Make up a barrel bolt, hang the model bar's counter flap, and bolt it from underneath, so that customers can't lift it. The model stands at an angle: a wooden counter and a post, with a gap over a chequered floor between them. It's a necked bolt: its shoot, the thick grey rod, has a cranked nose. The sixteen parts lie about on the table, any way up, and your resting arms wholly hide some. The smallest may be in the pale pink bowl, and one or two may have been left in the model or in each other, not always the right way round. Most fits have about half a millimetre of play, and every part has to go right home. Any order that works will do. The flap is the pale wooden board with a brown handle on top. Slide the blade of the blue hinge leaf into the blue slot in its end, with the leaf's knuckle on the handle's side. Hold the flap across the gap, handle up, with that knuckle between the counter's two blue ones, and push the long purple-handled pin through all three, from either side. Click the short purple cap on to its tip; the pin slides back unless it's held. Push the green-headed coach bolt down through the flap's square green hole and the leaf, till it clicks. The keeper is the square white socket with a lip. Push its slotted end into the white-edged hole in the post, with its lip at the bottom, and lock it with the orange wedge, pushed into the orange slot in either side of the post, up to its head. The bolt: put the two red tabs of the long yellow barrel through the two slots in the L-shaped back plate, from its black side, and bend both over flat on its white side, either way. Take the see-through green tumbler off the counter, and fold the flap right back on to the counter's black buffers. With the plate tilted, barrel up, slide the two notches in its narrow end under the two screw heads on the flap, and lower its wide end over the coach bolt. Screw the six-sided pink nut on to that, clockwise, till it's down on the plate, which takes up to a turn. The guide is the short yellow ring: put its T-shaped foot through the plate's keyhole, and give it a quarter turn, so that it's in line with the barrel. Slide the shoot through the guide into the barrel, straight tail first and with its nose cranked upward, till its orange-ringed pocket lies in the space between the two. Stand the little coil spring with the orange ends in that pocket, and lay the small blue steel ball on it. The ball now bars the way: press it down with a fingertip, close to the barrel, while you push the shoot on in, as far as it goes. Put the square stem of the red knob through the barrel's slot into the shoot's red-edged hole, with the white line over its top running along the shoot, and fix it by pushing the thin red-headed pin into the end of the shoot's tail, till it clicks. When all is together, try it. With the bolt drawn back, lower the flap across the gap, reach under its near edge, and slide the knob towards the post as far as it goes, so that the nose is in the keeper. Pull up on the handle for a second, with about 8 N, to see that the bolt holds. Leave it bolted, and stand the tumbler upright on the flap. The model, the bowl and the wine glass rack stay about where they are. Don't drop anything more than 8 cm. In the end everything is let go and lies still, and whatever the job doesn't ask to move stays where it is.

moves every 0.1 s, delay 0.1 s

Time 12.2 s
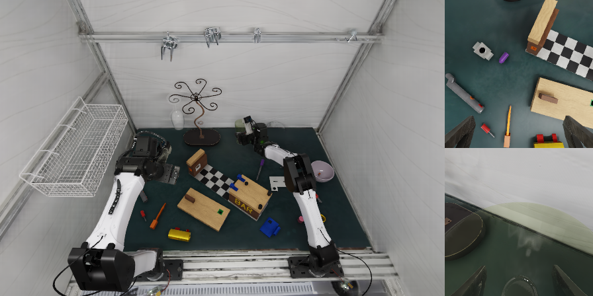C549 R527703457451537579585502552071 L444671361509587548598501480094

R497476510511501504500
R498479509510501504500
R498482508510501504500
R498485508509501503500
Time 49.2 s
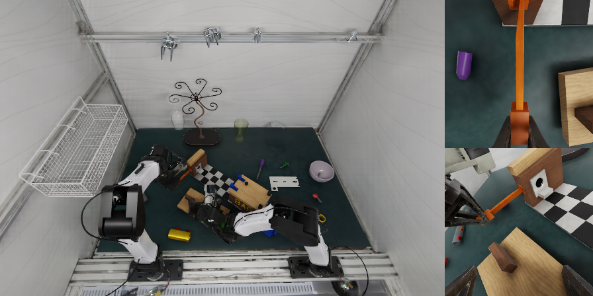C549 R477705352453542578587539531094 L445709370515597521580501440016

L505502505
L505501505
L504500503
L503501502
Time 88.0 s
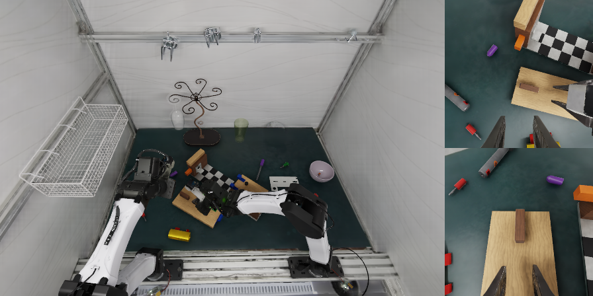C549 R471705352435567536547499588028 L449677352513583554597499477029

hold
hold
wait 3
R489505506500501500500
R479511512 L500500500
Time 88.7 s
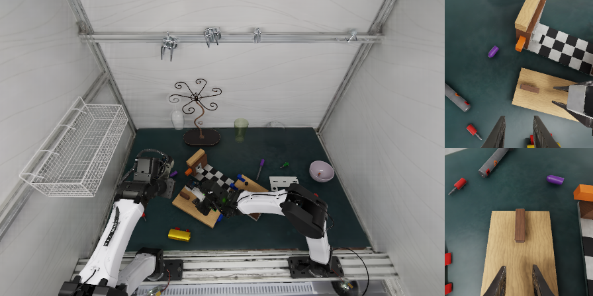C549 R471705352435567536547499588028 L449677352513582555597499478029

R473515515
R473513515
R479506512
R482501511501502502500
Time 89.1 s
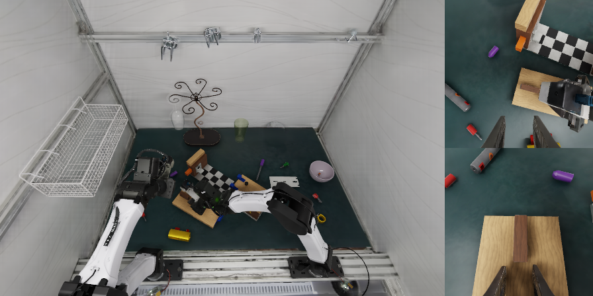C549 R465712355436568535547499588028 L449677352513582555597499478029

R488498508
R493499505
R496499503
R497499503
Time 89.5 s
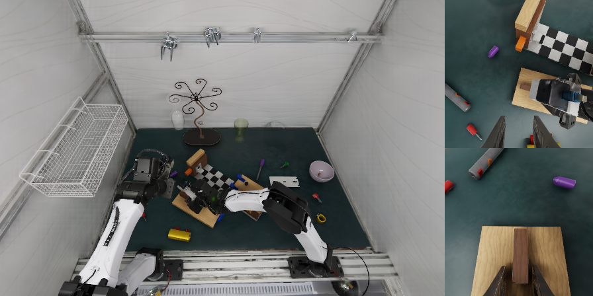C549 R462713356435567536547499588028 L449677352513582555597499478029

R497499503
R497499503
R497499503500501500472
R498499502500501500472
R500499500500500500487
R500499500500500500487
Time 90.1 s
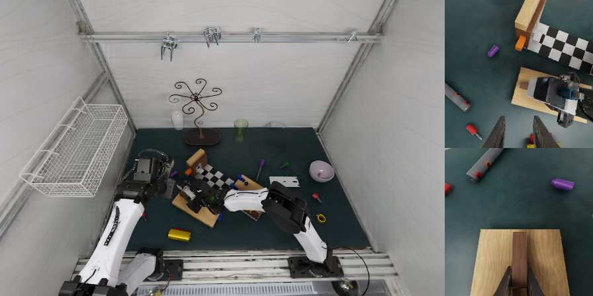C549 R461712357435567537548499588014 L449677352513583555597499478029

R500499500500500500486
R501489500
R501480499
R501469502
R501459505501501501490
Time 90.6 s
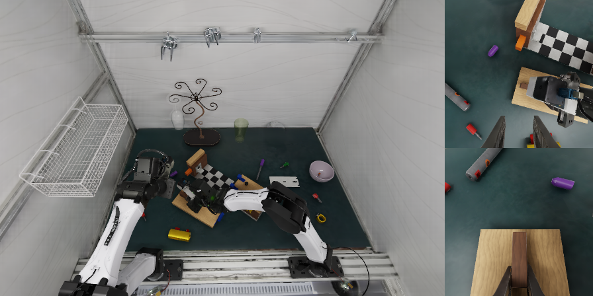C549 R461713357436568536548499587014 L449677351513583555597499478029

R500444520502504505490
R499429536504507509490
R499414550507509513490 L511483501505510504500
R503407562508511515490 L523466501509521507500
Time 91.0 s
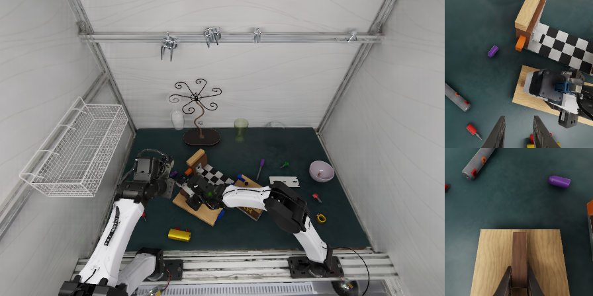C549 R462708360440572536551499586014 L449677352513583555597500477029

R511409564509511514490 L535467502512530510500
R516412560509510512490 L542479502513535511500
R528414569511512510490 L546505501512537513500
R534420566510509508490 L550517505514538514500
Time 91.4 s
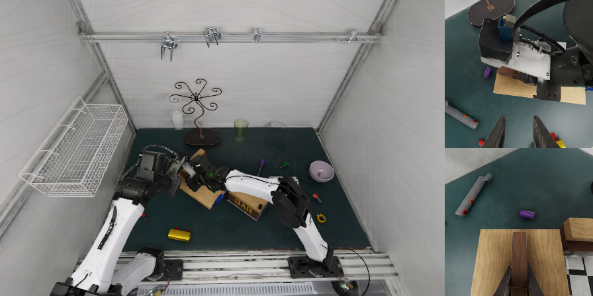C549 R462691375438566541557502582014 L458667353522577559587512452029

R539449559507507502490 L554525505516539513500
R548470564505506497490 L555525504518538513500
R541498545501501494490 L556520508519533514500
R525520521498495492490 L558516512520528515500
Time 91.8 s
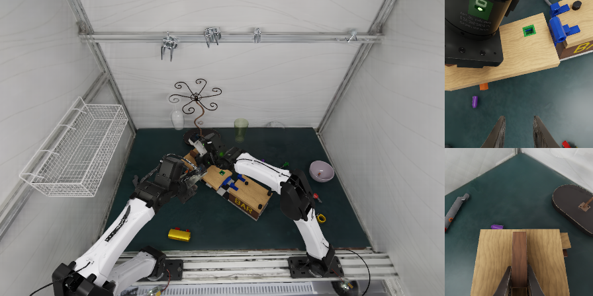C549 R474681394442565549565501576014 L474676353534576556558529424029

R507518502498492495490 L560513517519519516500
R495503494500492500490 L558513518519511517500
R494490496502493502490 L558510515520506517500
R495490497502494502490 L558503514522503515500
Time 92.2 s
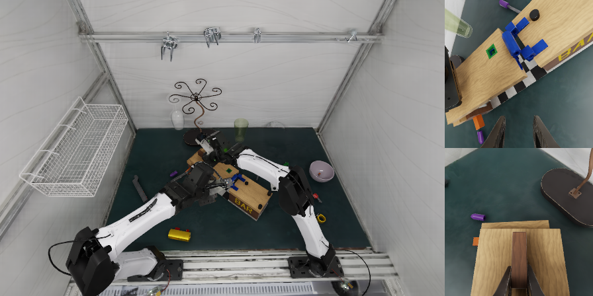C549 R479688398447571546565499576014 L494684355534576556530547417029

R495490497502495502490 L539493513518500508500
R496490497502495502490 L518489512513497502500
R496490498502496502490 L503488511509496499500
R497491499502497502490 L501489508506497498500
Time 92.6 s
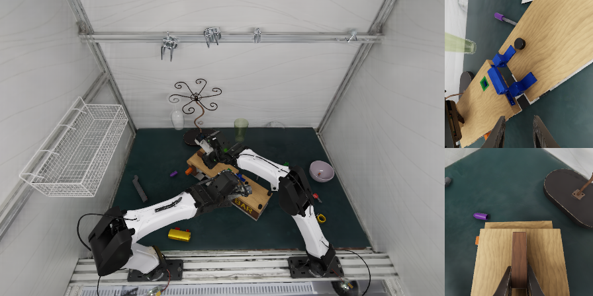C549 R479688397445571544562499578014 L506685356528572564519561423029

R499491501 L503491505504498497500
R500491502 L503492503503499497500
R500491502 L503494502503499497500
R500492502 L503495501
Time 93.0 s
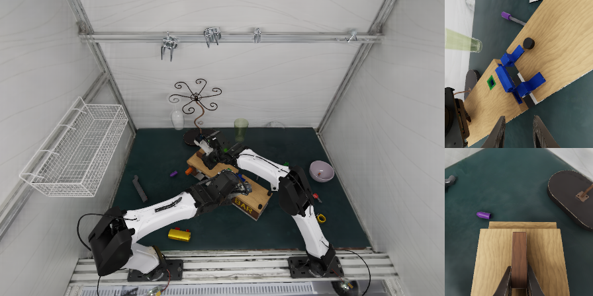C549 R478688397444571543560499580014 L506684358527570567521563425029

R500492502 L502497500
R500492502
R500492502
R500492502
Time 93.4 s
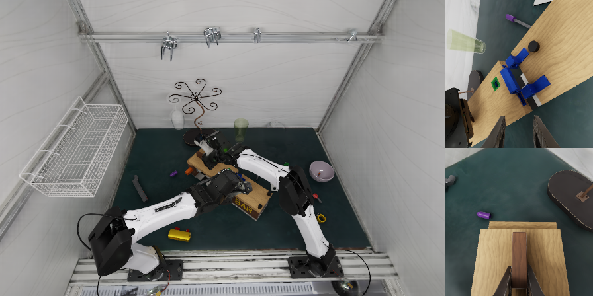C549 R478688397444571543560499580014 L506683359527568568522564427029

R500492502
R501493502 L499501498
R501493502 L499501498
R501494501 L499502498
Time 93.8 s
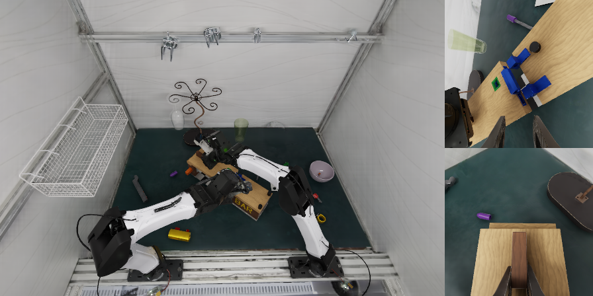C549 R478687397444570543560499580014 L506682359528568568523564427029

R501495500 L499503499
R501495500 L499503499
R501497500 L499503499
L499503499
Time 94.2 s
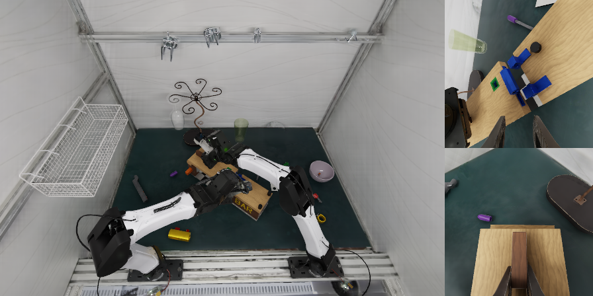C549 R478686397443569544560499580014 L506682359528567568524564427029

R501502500 L499503499
R501503500 L500503499
R501504500 L500502499
R500503499
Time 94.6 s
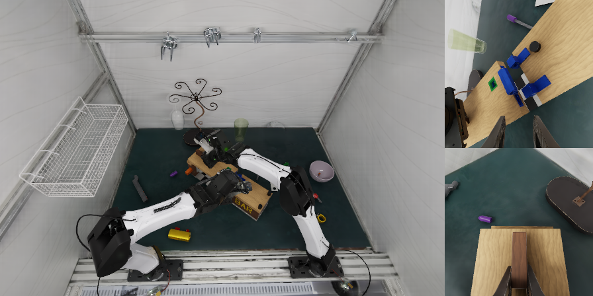C549 R478685397443569544560499580014 L506683358528568568523564427029

R500503499 L500502499
R500503500
R501502500
R500502500
R500502500
R503502498
R506502497499501498490
R506501497
R506497497
R508497496499501498490
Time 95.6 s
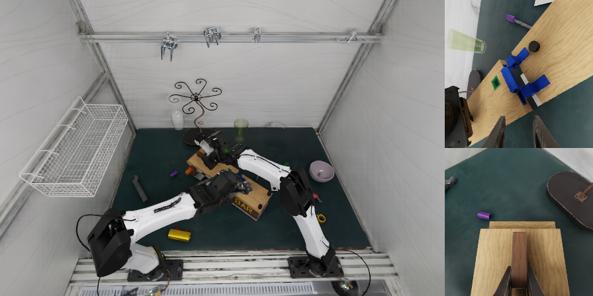C549 R479687396444570543561499580014 L506683358528568568523564427029

R507497496
R504496497
R504497498
R503498498
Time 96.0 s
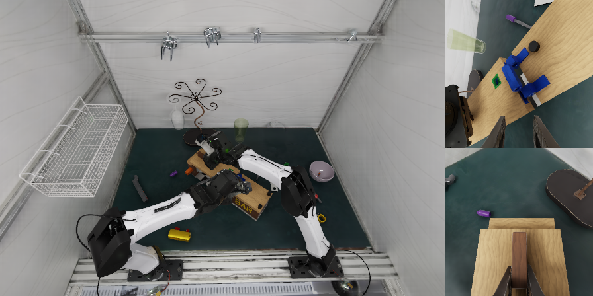C549 R480687396445571543561499579014 L506683358528568568523564427029

R503498498
R503498497
R503498498
R502498499
R502500499
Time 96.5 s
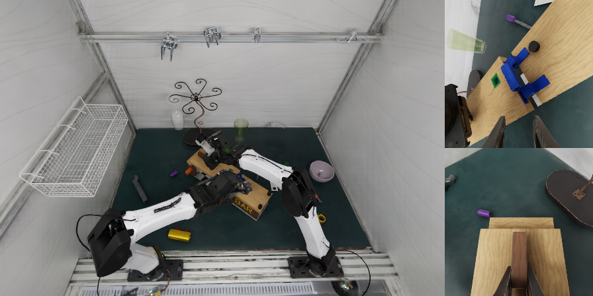C549 R480686395445571544561499579014 L506683358528568568523564427029

R501502498
R501502498
R501502498
R502502499
R501502499
R501502499
R501502498
R501502499
R501502499
R502503499
R503504500
R502504500
R502504499
R502506500
R502507500
R502509500
R502510500
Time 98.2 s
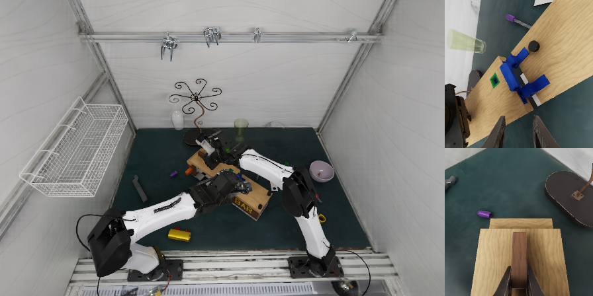C549 R480685395445571544561499579014 L506683358528568568523564427029

R502512500
R502514500
R502514500
R502513500
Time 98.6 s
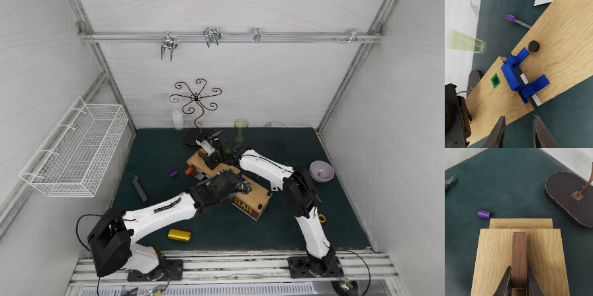C549 R480686395444570544561499579014 L506683358528568568523564427029

R502511500
R502511500
R502511500
R502511500
R502510500
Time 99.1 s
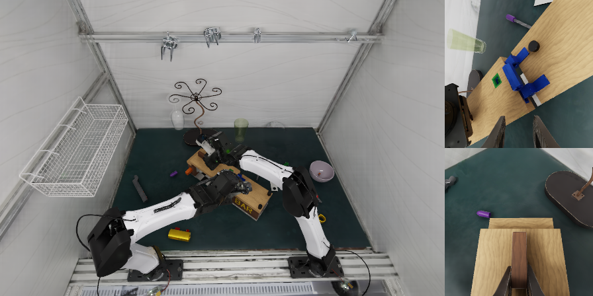C549 R480686395444570544561499579014 L506683358528568568523564427029

R502509500
R502509500
R502509500
R502508500
R502508500
R502508500
R502508500
R502508500
R501508500
R501507500
R501507500
R501507500
R500505500
R499503499
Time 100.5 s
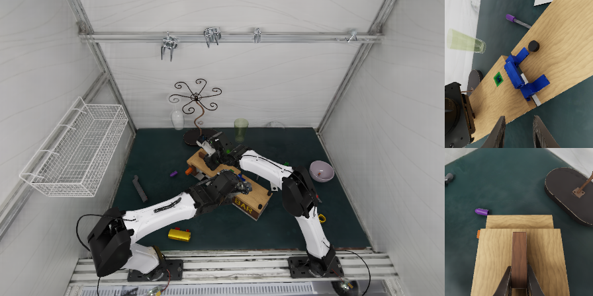C549 R481688396445571544561499579014 L506683358527568568523564427029

hold
R499498499
R499498499
R499498499
R499498499
R499498499
R499498499
R499498499
R499498499
R499501499
R500504499
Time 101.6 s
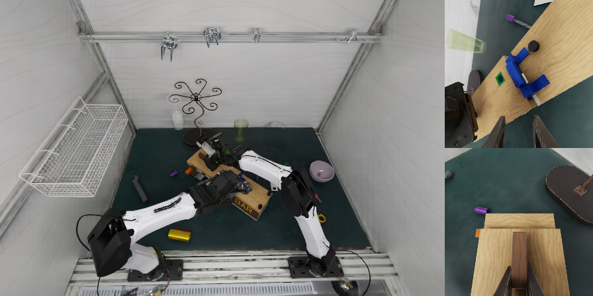C549 R481689396445572543561499579014 L506683358527568568523564427029

R500505499
R499502499
hold
hold
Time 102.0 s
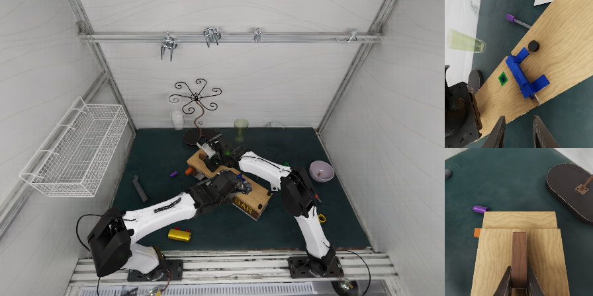C549 R481691396445571544561499579014 L506683358527568568523564427029

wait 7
R500498501
hold
hold
hold
hold
hold
hold
R501501499499500500490
R501503499498500499490
R502505498
R501506498
R501505498
R502505499
R502506499
R501505498
R501505498
R501506498
R502505499
R502505499
R501505498
R501505499
R501504499
R501503499
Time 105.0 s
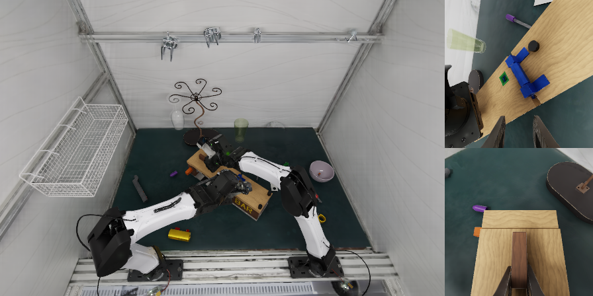C549 R481692395445572543561499579014 L506683358527568568523564427029

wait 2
R501501499
R502501499
R502501499
R502501499
hold
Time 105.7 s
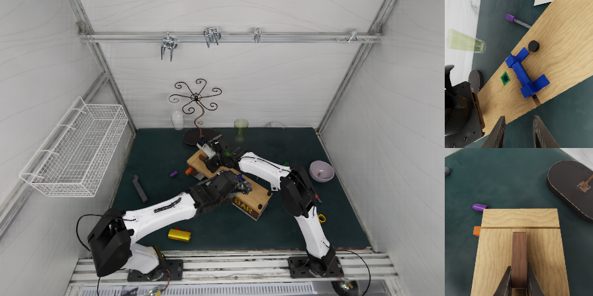C549 R481692395445572543561499579014 L506683358527568568523564427029

R502500499
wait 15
R502500498
R503500498
R503500498
R503500498
R503501498
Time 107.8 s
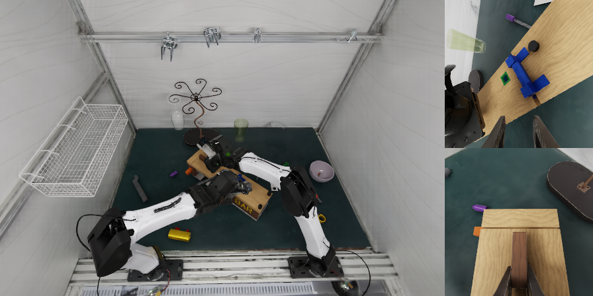C549 R481692395445571543561499579014 L506683358527568568523564427029

R503500498
R503501498
R503501498
R503501498
R503501498
R503501498
R503500498
R503500498
R503500498
R503500498
R503500498
R503500498
R503500498
R503500498
R503500498
R503500498
R503500498 L489504503510509502500
R503500498 L478508506521517504500
R503500498 L471508507531524505500
R503501498 L475493514538528503500
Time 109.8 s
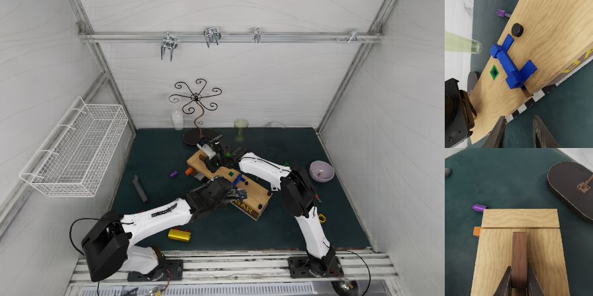C549 R481692395445571543561499579014 L500691357529566569512569429029

R503500498 L485480518543531500500
R503500498 L489476518545534500500
R503500498 L499470514536527498500
R503500498 L510464509527519496500
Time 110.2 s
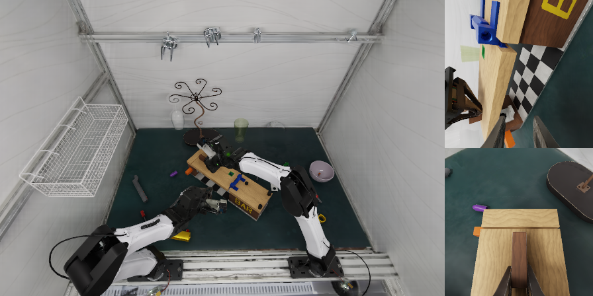C549 R481692395445571543561499579014 L487698360543549576491586450029

R503500498 L518462506520513495500
R503500498 L513473503513508496500
R503500498 L508483502508505497500
R503500498 L505488501505503497500
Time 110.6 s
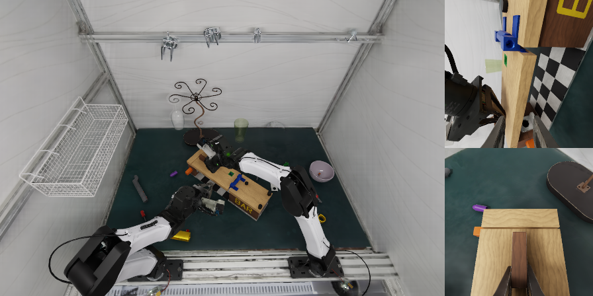C549 R481692395445571543561499579014 L490691362553535577488593466029

R503500498 L503492501503501498500
R503500498 L501496501
R503500498
R503500498
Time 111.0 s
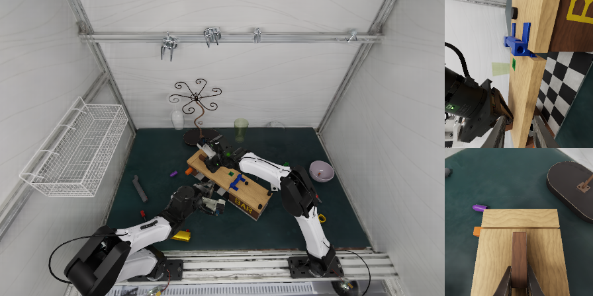C549 R481692395445571543561499579014 L491688362555531577489595470029

R503500498
R503500498
R503500498
R502500499
R500500500500500500490
R500500500500500500516
R500500500500500500516
R500500500500500500514
R499500503
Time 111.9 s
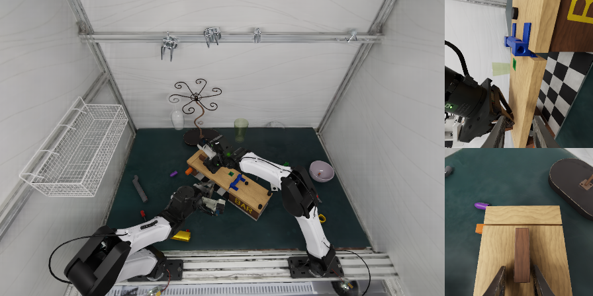C549 R482692394445573542561500580029 L491688362555531577489595470029

R498501504
R498501504
R498501504
R498501504
R498501504
R498501504
R505491498
R512481493
R513471491
R512460492
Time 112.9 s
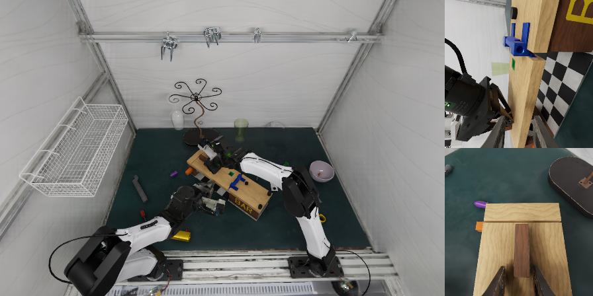C549 R483692393446573542561500579029 L491688362555532577489595469029

R505461496502499502500 L484505509490493498505
R499460499504499505500 L468511519479485496505
R516465507504509506500 L455516526471479495500
R535468514503520506500 L452521524466478494500
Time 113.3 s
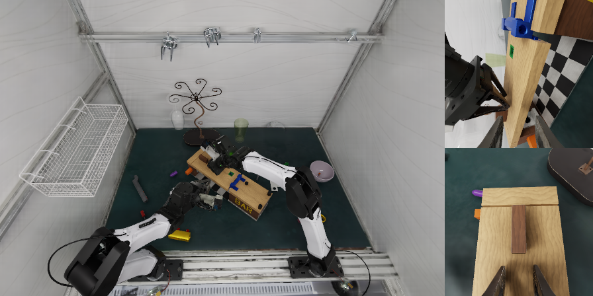C549 R487692391451578539562500578029 L485689367548538579495591460033

R553473519502530505500 L453530519462478493500
R559477524502535505500 L454538515458479493500
R558483524502536505500 L454540512457479492500
R557489523502536505500 L455537511458478491500
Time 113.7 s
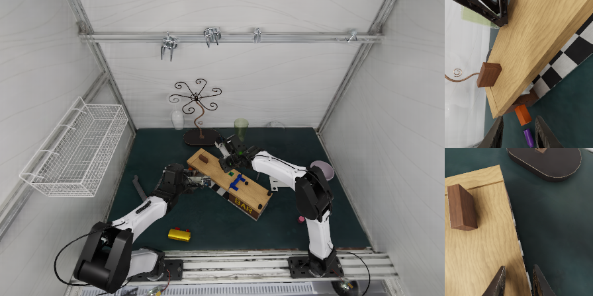C549 R505693395465580549581500558029 L468693378530559575516574435033

R557493522502536504500 L456534510459478491500
R559500522501537503500 L457533509459478490500
R557501521501536503500 L457532507459478490500
R556502520502535503500 L457532505458477490500
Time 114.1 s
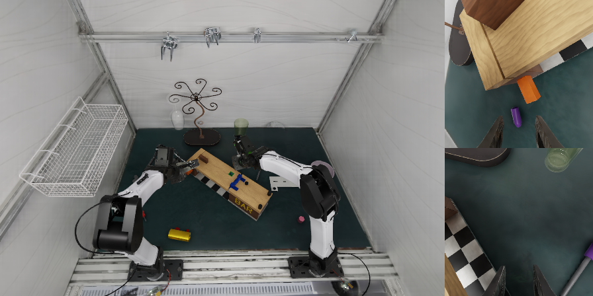C549 R527699402489583555598499520029 L449701389517583553543542421033

R555508519501535502500 L459531503458477489500
R555516519500534501500 L460530501457477489500
R554523518499534501500 L476524489467484491500
R554528518498533500500 L492518478477492493500
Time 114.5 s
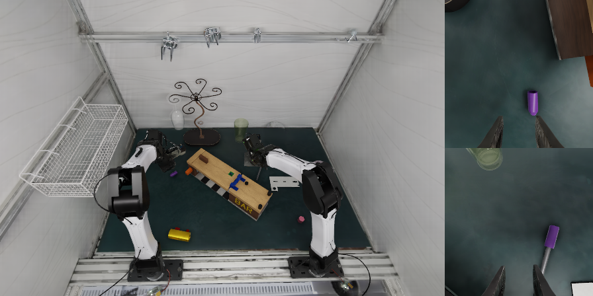C549 R543704406507584554599498490029 L434706397514594532563517424033

R535515514500524501500 L506512470484498494500
R515499511503514501500 L508508478489500495500
R499486511506506502500 L507506485493501496500
R492482511507502502500 L507505488494501496500
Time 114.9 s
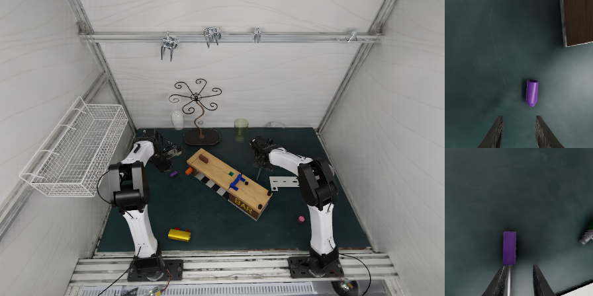C549 R557713408522587545594494466029 L432709393515597521568505427033

R491483511507500502500 L505505491496501497500
R491484510506500502500 L503504494497501498500
R492485509506499502500 L502504496
R493488507505499502500 L501504497
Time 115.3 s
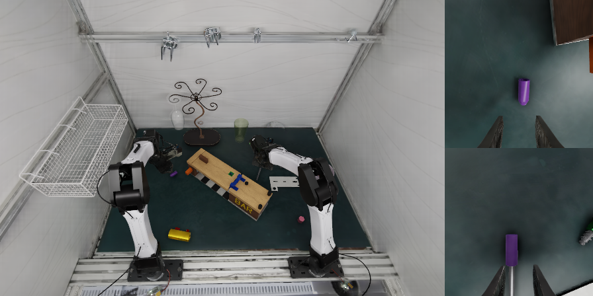C549 R556712409522586547593496464029 L434709391518597518568501427033

R496492504503500501500 L500504499
R498493503 L500504499
R499493502 L500504499
R500496501 L500503499
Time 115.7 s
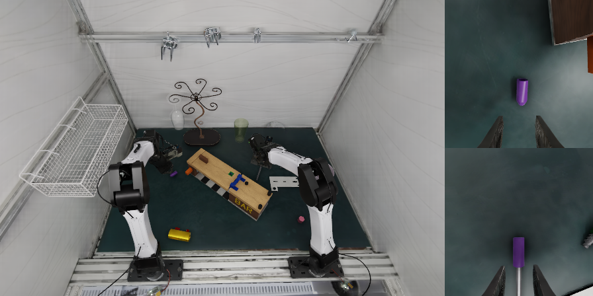C549 R555710410521585549593498464029 L434710391518597517568500427033

R501498499
R501498499
R500497499
R500498499
R501498499
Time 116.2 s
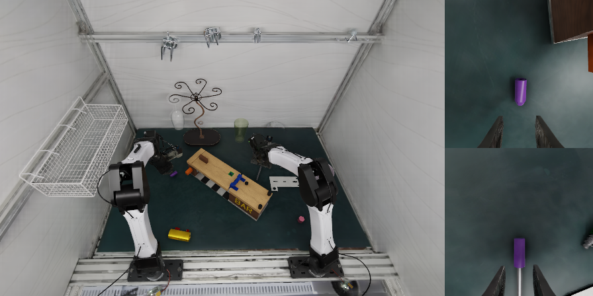C549 R555710410521584550593498464029 L434710390518597517568500427033

hold
hold
hold
R501502499
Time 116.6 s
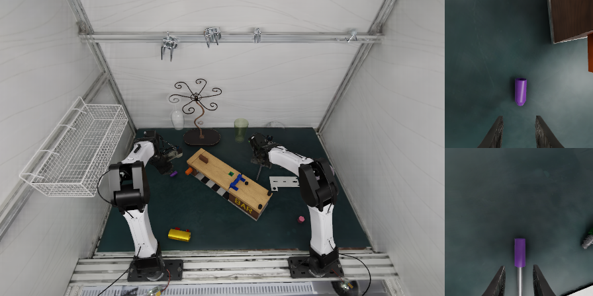C549 R555709411521584550593498464029 L434710391518597517568500426033

R501502499
R501502499
R500502499
R502512503 L503511501500501500500
R503521508498500501500 L508522502500502500500
R504528511 L509527502
R504534513 L509525505
R504536513497499500500 L506516508
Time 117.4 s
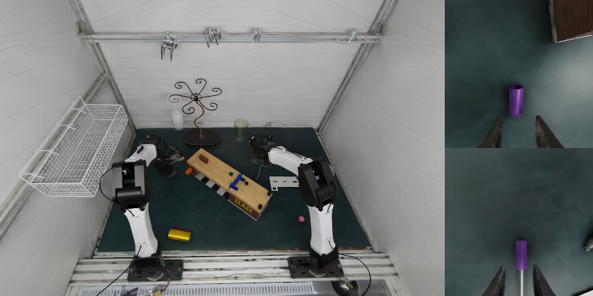C549 R555710412520584551593499464029 L436717390519597514566498425033

R503531512497499500500 L503511509503500500500
R501522510 L502505507
R499515509 L502502504
R499513507 L502500502
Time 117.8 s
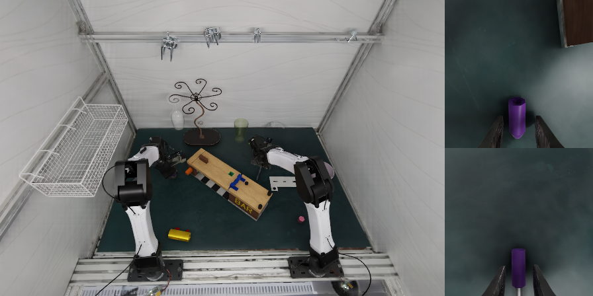C549 R556716413522584549593498463029 L436721391519597516566500425033

R499513506 L502500502
R500514505498498501500 L502499501
R500514505498498501500
R500513504498498501470 L501499500500500500466
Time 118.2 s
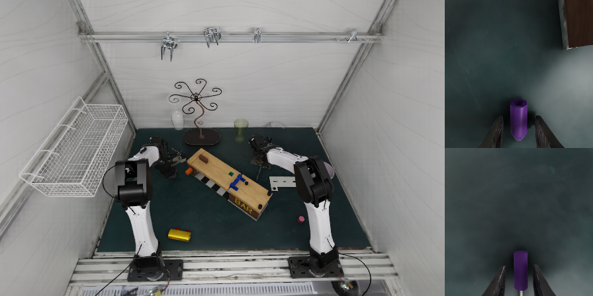C549 R556716414521584550593498464029 L437721392519597516566500425034

R500509502498499500470 L501499500500500500466
R499504501499499500485 L500499500500500500485
R499504500499500500485 L500499500500500500485
R500504498499500500485 L500499500500500500485
